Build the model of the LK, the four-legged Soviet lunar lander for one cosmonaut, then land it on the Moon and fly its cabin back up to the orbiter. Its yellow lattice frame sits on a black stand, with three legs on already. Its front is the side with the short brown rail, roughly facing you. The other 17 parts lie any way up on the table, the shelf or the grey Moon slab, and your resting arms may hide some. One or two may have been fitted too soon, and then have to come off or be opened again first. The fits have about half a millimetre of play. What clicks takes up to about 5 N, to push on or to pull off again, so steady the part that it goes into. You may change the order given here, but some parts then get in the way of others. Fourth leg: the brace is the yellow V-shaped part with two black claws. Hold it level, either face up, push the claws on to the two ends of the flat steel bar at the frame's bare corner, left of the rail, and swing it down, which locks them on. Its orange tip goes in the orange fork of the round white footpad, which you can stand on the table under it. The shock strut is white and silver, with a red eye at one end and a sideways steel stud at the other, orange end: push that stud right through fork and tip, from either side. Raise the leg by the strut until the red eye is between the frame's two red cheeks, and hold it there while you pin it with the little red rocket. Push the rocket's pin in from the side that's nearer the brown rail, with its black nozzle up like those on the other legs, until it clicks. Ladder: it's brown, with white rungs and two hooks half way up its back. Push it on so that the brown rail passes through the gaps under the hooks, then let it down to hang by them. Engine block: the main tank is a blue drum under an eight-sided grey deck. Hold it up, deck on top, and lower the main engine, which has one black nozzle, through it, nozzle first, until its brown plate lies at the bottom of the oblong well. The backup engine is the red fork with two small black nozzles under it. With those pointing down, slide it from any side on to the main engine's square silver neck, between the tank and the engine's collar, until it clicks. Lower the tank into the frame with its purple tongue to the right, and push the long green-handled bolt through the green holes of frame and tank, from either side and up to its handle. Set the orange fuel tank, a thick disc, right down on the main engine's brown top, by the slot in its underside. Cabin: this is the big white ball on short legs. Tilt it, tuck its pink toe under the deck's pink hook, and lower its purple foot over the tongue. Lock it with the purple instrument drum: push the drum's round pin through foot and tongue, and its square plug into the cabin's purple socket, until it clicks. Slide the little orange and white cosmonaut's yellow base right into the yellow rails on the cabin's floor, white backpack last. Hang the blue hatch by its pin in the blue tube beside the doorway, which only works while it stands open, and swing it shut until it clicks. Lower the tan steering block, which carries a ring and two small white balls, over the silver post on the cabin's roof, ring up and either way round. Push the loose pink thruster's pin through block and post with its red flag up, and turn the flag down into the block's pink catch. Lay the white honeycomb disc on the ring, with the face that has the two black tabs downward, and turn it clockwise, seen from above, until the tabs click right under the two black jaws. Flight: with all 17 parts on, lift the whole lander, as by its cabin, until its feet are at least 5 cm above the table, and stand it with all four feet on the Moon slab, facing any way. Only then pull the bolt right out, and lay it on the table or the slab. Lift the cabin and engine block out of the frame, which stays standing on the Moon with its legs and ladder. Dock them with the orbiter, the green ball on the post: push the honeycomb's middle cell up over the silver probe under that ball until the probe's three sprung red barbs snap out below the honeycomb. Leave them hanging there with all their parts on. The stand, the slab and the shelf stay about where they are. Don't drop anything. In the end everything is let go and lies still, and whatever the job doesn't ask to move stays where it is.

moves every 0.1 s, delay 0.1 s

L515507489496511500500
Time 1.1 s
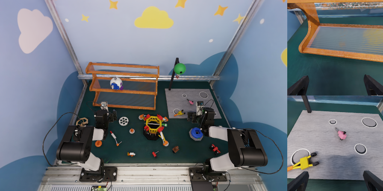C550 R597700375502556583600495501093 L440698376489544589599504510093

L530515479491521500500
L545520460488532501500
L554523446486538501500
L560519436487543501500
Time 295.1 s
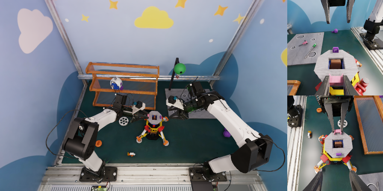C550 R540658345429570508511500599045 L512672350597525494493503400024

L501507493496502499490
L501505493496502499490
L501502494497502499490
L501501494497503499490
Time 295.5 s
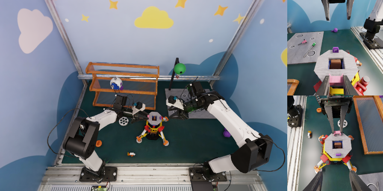C550 R540658345429570508511500599045 L512674349597525494493502400024

L501501494497502499490
L501501494497502499490
L501500494497502499490
L500501494497502499490
L500501493497502499490
L500500493497502499490
L500500493497502499490
L500501494497502499490
L500500494497502499490
L500501493497502499490
L501500493497502499490
L500501493497502499490
L500500494497502499490
L500501494497502499490
L500500494497502499490
L500501494497502499490
L500500494497502499490
L500500493497502499490
L500501493497502499490
L500500494497502499490
L500500494497502499490
L500501493497502499490
L500500494497502499490
L500501494497502499490
L500500494497502499490
L500501493497502499490
L500500494497502499490
L500501494497502499490
L500500494497502499490
L500500494497502499490
L500501494497502499490
L500500494497502499490
L500500494497502499490
L500500494497502499490
L500500494497502499490
L500500494497502499490
L500501494497502499490
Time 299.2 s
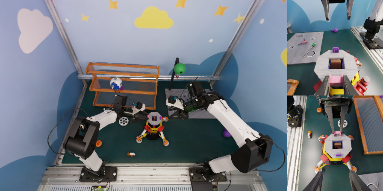C550 R540658345429570508511500599045 L512674349597525493493502400024

L500501495497502499490
L500501496
L500501497
L500502497
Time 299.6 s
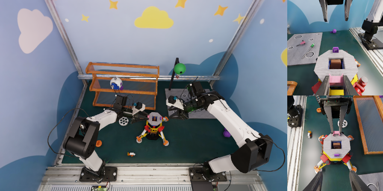C550 R540658345429570508511500599045 L512673348597524492491501400024

L500502498
L500502498
L500503498
L500503498
L500503498
L500502498
L500502498
L500502499
L500502499
L500502499
L500502499
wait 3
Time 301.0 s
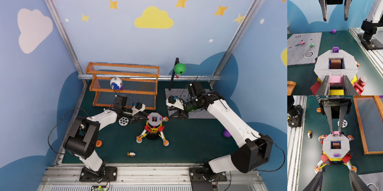C550 R540658345429570508511500599045 L512674348597523491491500400024

hold
L500501498
L501502498
L501501498
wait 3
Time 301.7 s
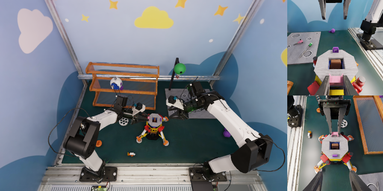C550 R540658345429570508511500599045 L513675347597524491491498400024

hold
hold
hold
hold
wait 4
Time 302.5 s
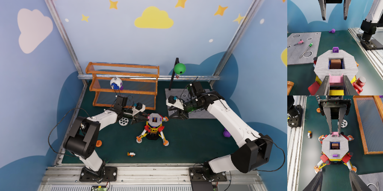C550 R540658345429570508511500599045 L513674348597523491491499400024

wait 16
R496504502501500500495 L500502501
R491508504501501500495 L500503501501500499490
R487512505 L500505501
R487517505 L500506501
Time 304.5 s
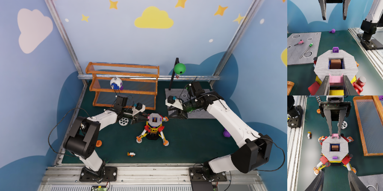C550 R537658345428569508510499600040 L513675347597523491491500400024

R488520505 L500507502
R489520506 L500508502
R489520506 L500508501
R489519507 L500508501
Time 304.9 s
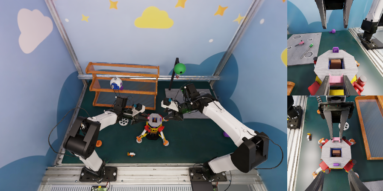C550 R533663345428569507509500600040 L512675347597523491491502400024

R489519506 L500507502
R491517506 L500507502
R493515506 L500507502
R495514506 L500506502
